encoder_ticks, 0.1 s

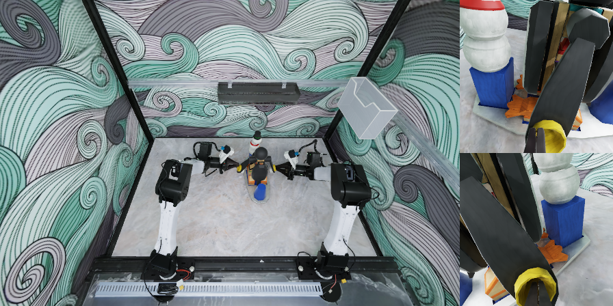R joints -5 122 65 11 -70 -31, 450 -186 75, 33 92 -24, 90 -38 -21, 0. L joints -14 131 83 10 64 27, 459 28 88, 11 -96 -25, -98 -15 13, 0. Camera -138 68 869, 66 -1 -75, 0 -100 0
1993,3441,2790,2177,1247,1695,0,1886,3540,2997,2166,2778,2351,0

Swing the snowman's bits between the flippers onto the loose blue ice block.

1984,3408,2748,2180,1247,1690,0,1879,3519,2941,2183,2773,2337,0
